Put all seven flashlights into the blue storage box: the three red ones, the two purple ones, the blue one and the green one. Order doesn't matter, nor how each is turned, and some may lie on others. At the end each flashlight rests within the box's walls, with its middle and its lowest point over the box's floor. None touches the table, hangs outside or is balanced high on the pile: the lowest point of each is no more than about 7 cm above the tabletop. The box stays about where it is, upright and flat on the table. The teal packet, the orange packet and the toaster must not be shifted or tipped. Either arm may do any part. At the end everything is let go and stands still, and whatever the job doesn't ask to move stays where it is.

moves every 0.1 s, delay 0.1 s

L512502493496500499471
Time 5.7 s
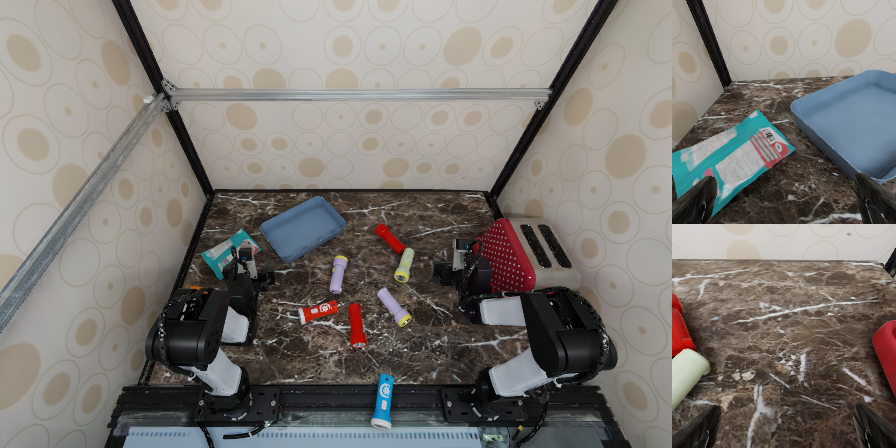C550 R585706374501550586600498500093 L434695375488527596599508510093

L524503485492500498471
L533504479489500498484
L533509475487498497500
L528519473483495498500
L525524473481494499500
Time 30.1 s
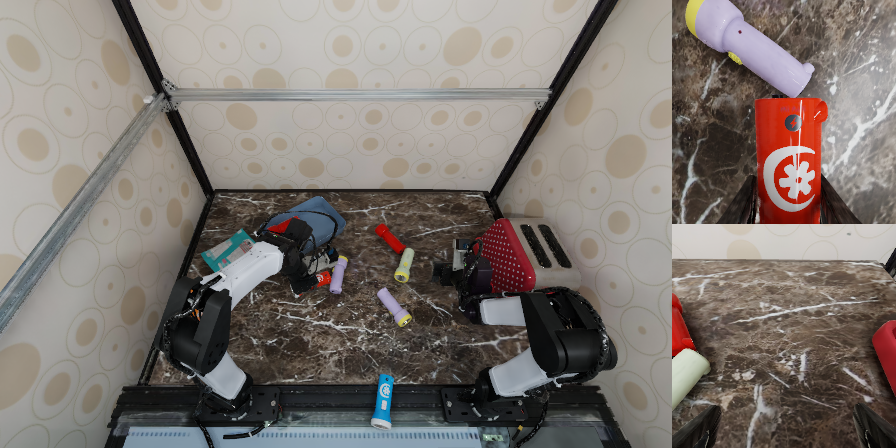C550 R585706374501550586600498500093 L478700353523597509543499410037

L486488538500499499490
L487489538500499498490
L487490538500499498490
L486491538500499498490
L486491539501499498490
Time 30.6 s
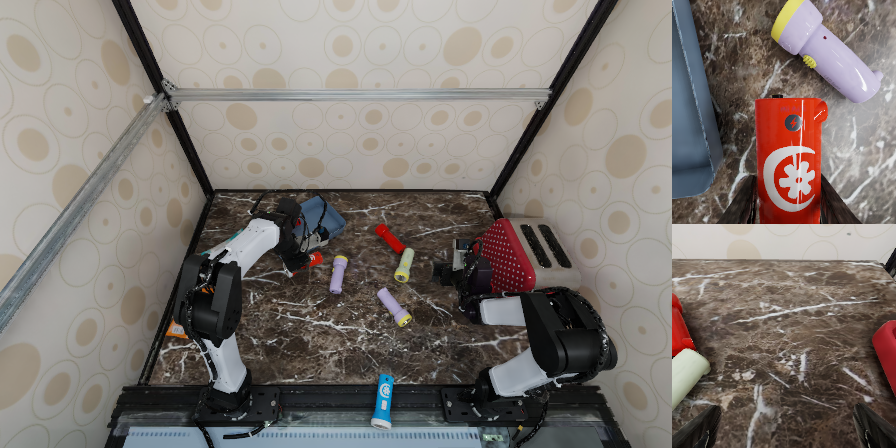C550 R585706374501550586600498500093 L471698369521597510548498412037

L486491538501499497490
L486492538500499497490
L486492538500499497490
L486493538500498497490
L486494536500498497490
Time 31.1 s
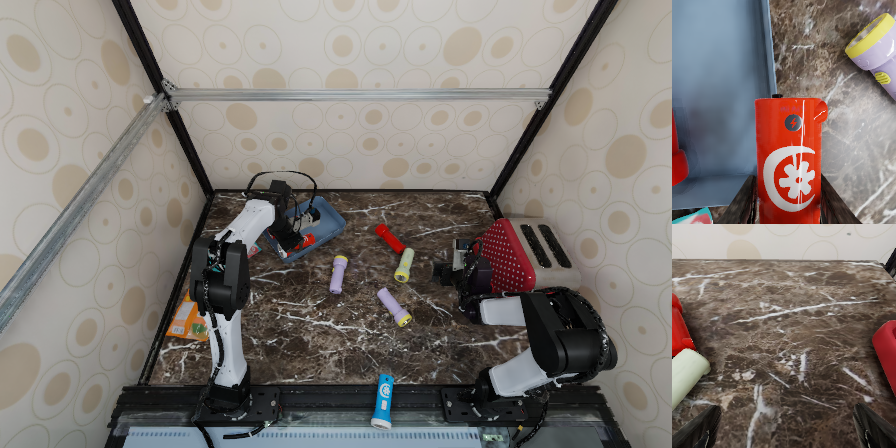C550 R585706374501550586600498500093 L466698387521597512553499415037

L486497536500498497490
L486499536499498498490
L486505534499498498490
L487509532499498498490
L490517519498499498490
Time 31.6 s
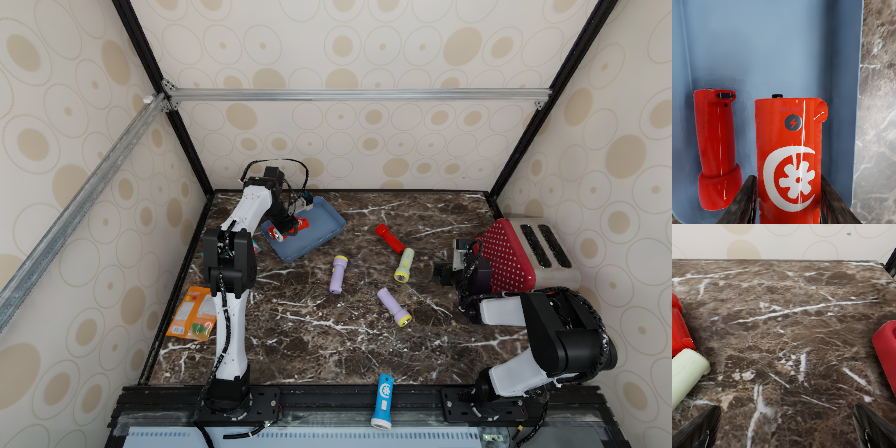C550 R585706374501550586600498500093 L461700402521597514557500418037

L494521510498499497490
L497520504
L500511504
L501511505502500497490
L501512504502500497490
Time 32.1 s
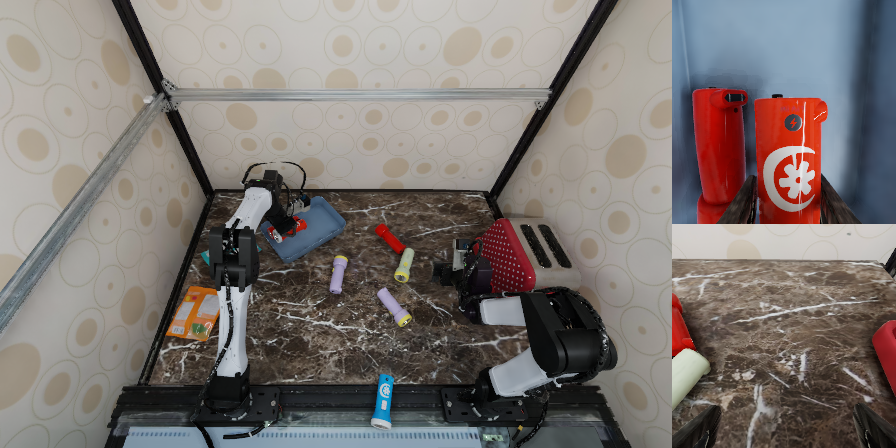C550 R585706374501550586600498500093 L458709407520597512559498419037

L501512503
L501507505502500497490
L501504506503500497490
L502506505502500497490
L502508503
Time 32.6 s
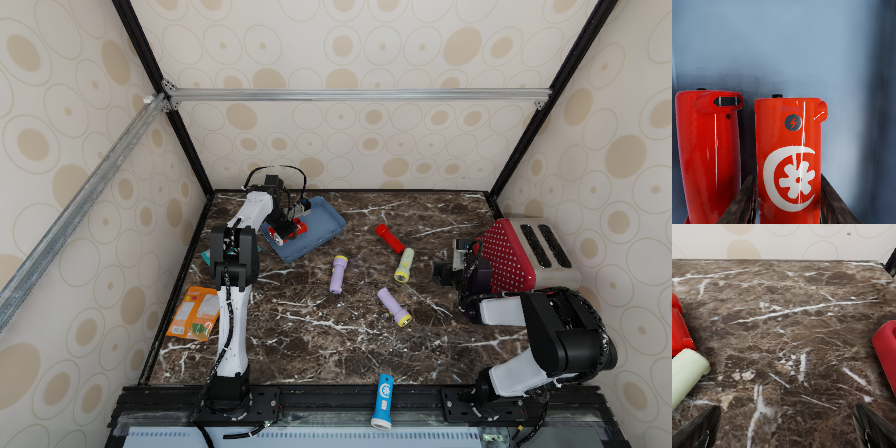C550 R585706374501550586600498500093 L458713407520597513559498419037

L502507503
L502506502
L502504501
L501502502
L502501502
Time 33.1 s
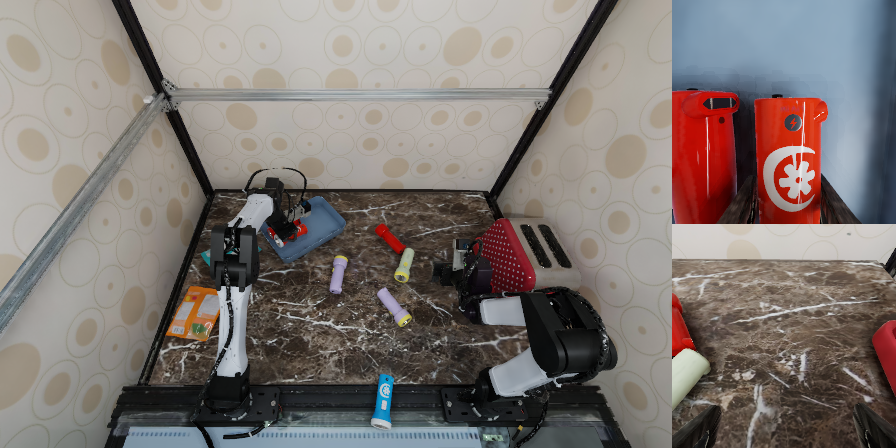C550 R585706374501550586600498500093 L458716408520597513559499419037

L501500502
L501500501
hold
hold
hold
hold
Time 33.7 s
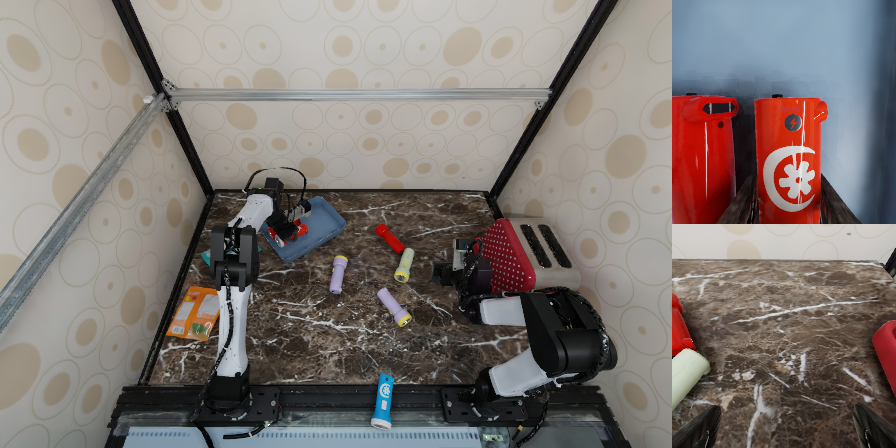C550 R585706374501550586600498500093 L459716408523596514559498419037

hold
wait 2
L500500500500500501514
L500500500500500501510
L500500500500500501509
hold
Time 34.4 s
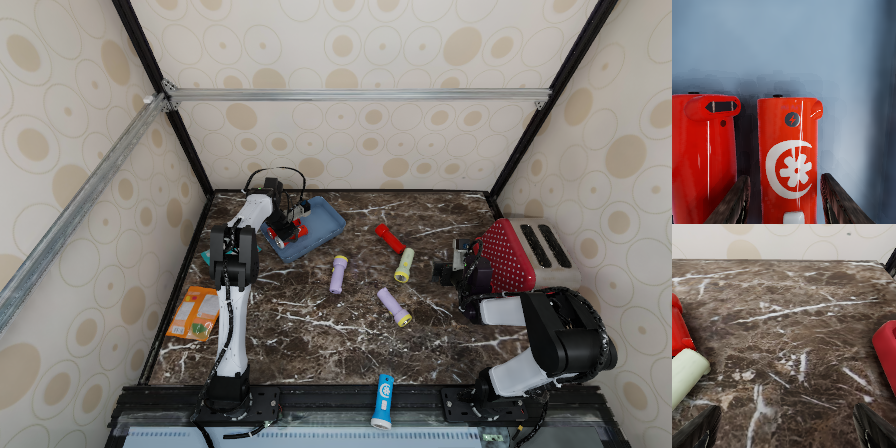C550 R585706374501550586600498500093 L459716408523596514559497419047

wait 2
L498485499
L496471497
L498454494498495501500
L500442490497490502500
L508446480495486502500
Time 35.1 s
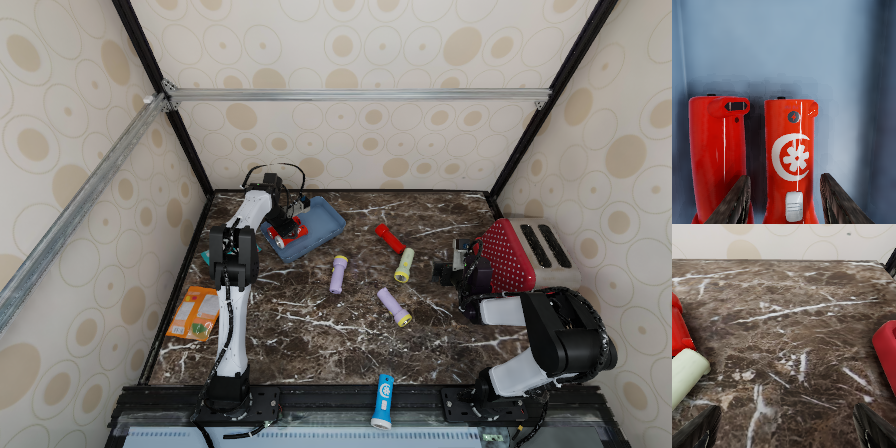C550 R585706374501550586600498500093 L459710409523596514561497421047

L515454471495485503500
L524463463494485503500
L530469462496485503500
L530476463497484503500
L526481465497483504500
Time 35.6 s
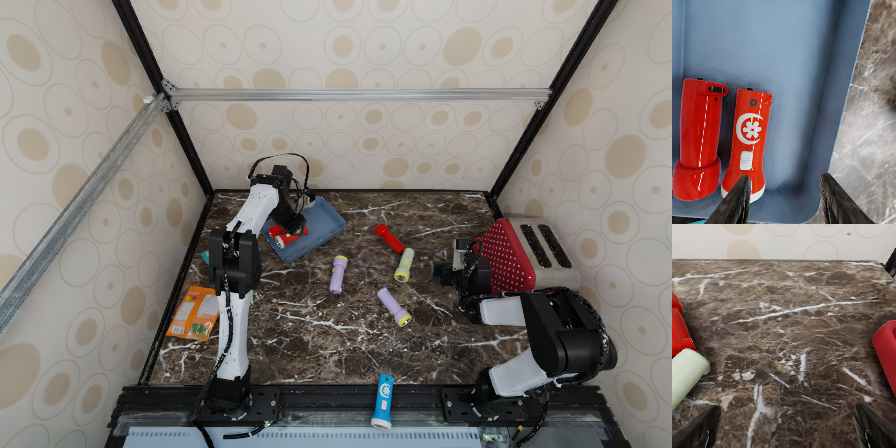C550 R585706374501550586600498500093 L467698399518598510573493432047

L525483469499482504500
L525483472501482504500
L525485472502482503500
L526485473502482503500
L526486474503481503500
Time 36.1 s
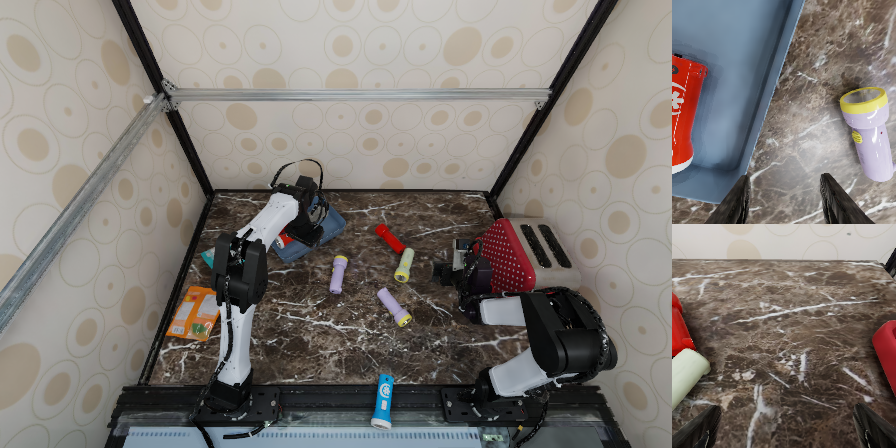C550 R585706374501550586600498500093 L478697386512599506583493444047

L526488474503481503500
L525491472503481503500
L524492473503481503500
L514490483503485502500
L511493486504486502500
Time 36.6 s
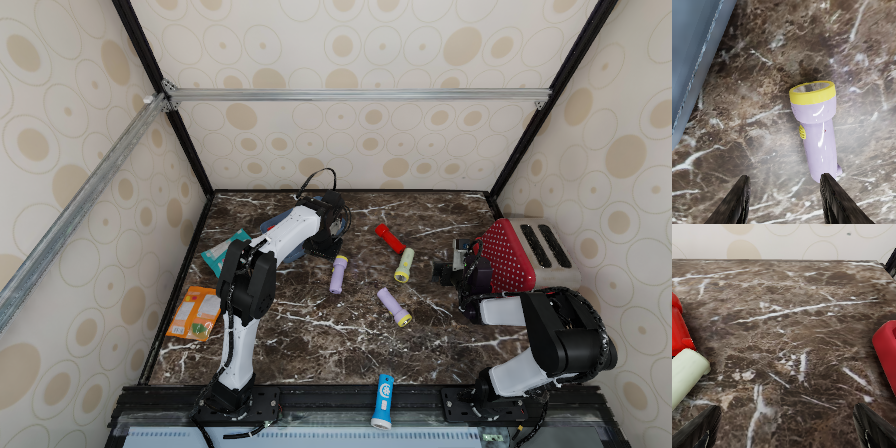C550 R585706374501550586600498500093 L492699373507600505592496462047

L509495487504487502500
L508497486504488503500
L507494490504491502500
L505494493505493501500
L501496497505493501500
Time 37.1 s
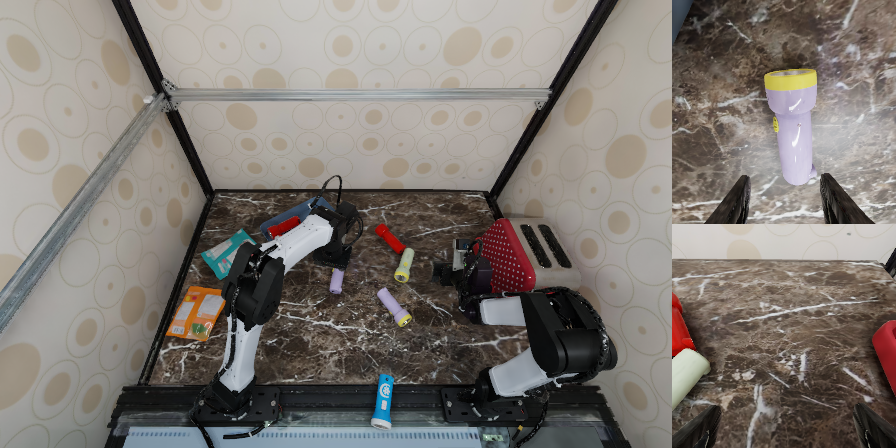C550 R585706374501550586600498500093 L497702367504600505596498473047

L499498497504494502500
L500496498504495502500
L501497498504496502500
L500499497504496502500
L499501496503496502500
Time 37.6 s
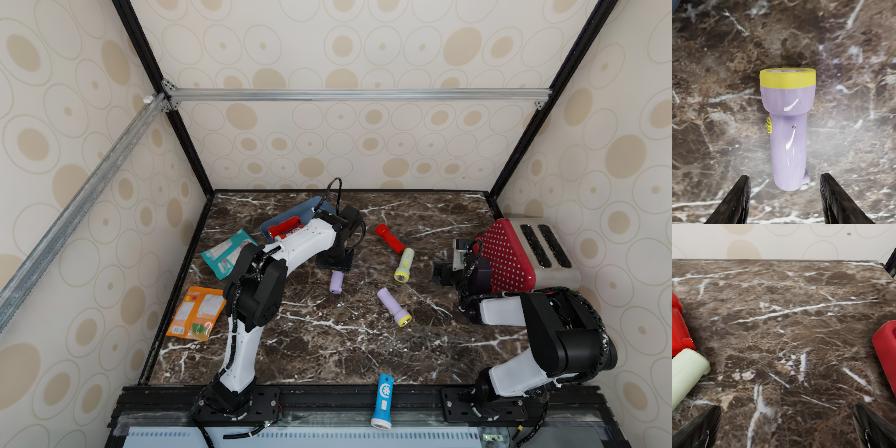C550 R585706374501550586600498500093 L498704366503600506598498480047

L499501497503496502500
L499498499503497502500
L498496500504498502500
L497495499503499502500
L496495499503500503500
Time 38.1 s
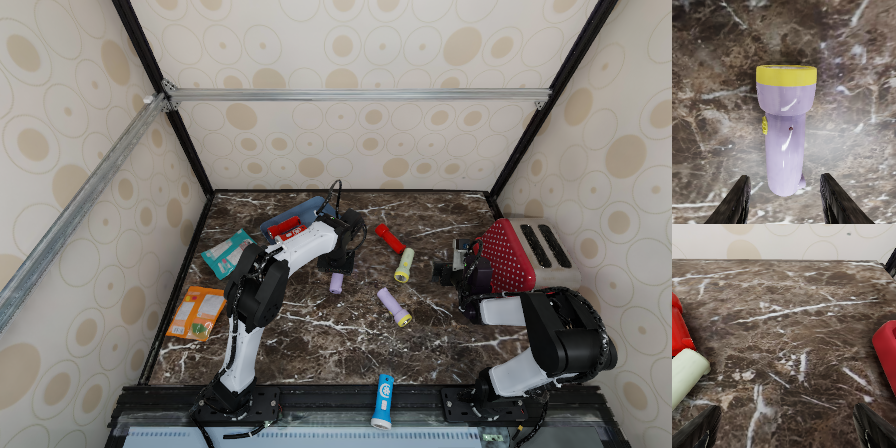C550 R585706374501550586600498500093 L499705366503600506599498483047

L496495499503500503500
L496494499503500503500
L497494499502500502500
L498494500
L498493500
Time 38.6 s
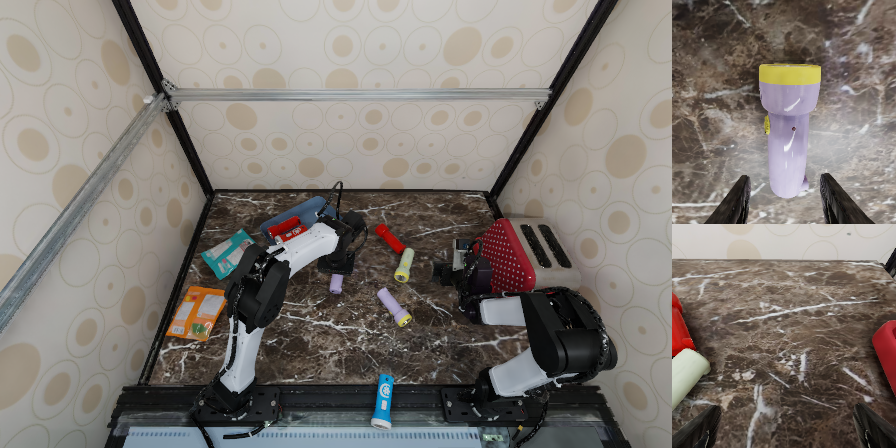C550 R585706374501550586600498500093 L498706365500600508599501483047

L500494500
L500496500
hold
hold
hold
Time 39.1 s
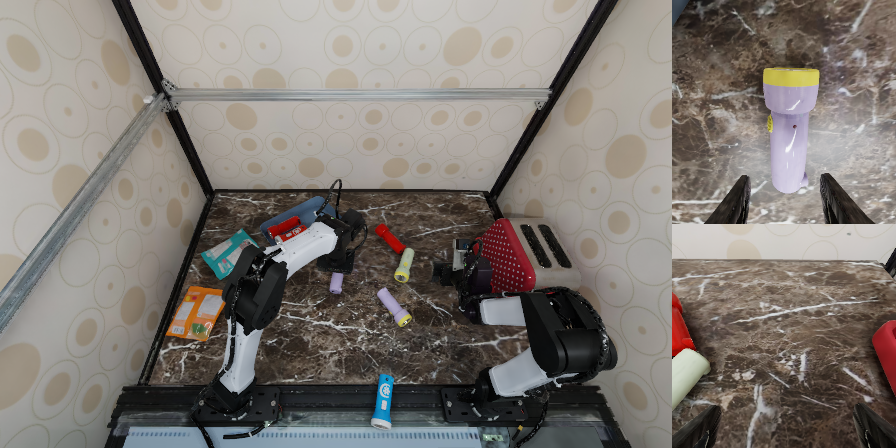C550 R585706374501550586600498500093 L498704366501600510599501483047

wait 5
L502512500500501500517
L503521501500502500517
L504528502500502500510
L505522504
L505522506
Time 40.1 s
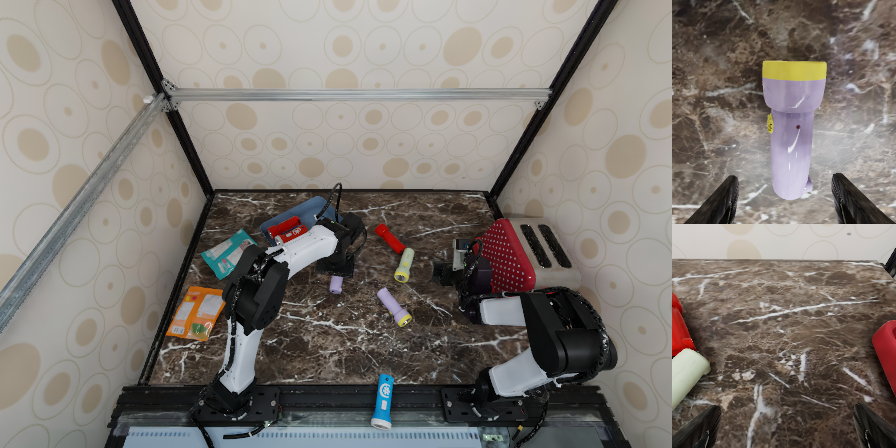C550 R585706374501550586600498500093 L498707365500600509599501483063

L504523506
L503524505
L502524504
L502522504
L501520504
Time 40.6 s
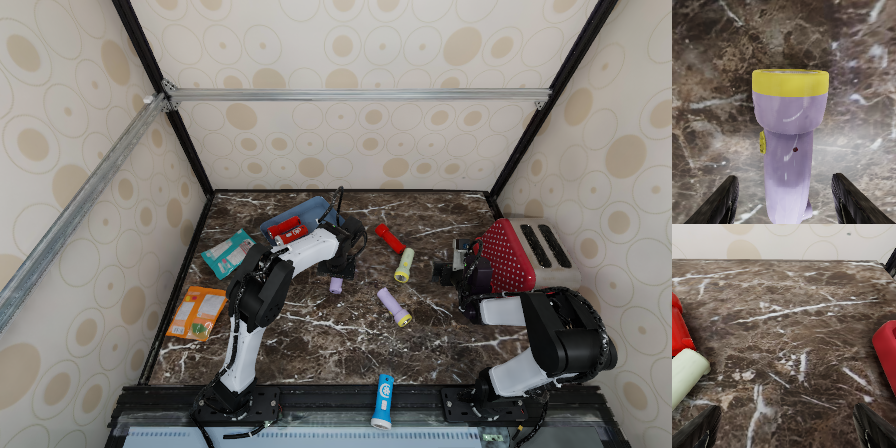C550 R585706374501550586600498500093 L499712366501600510599501483063

L501520504
L500520503
L500518502
L500515502
L500513502
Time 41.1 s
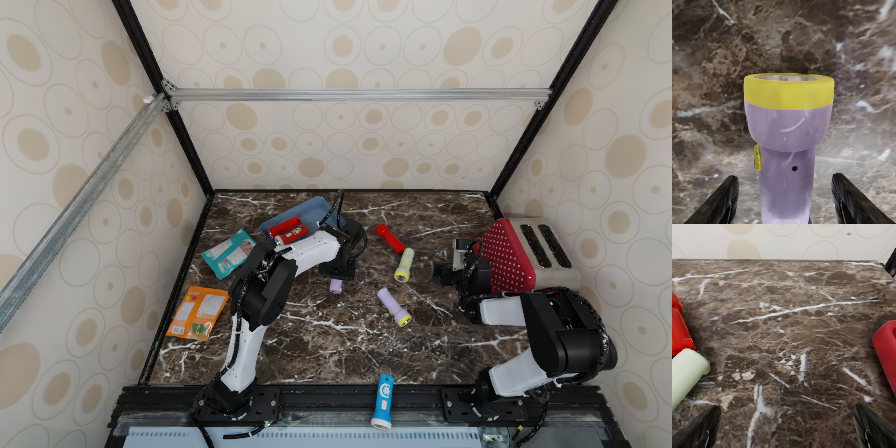C550 R585706374501550586600498500093 L499715367501599510599500483063

L499512502
L499512501
L499512501
L499510500
L499506500
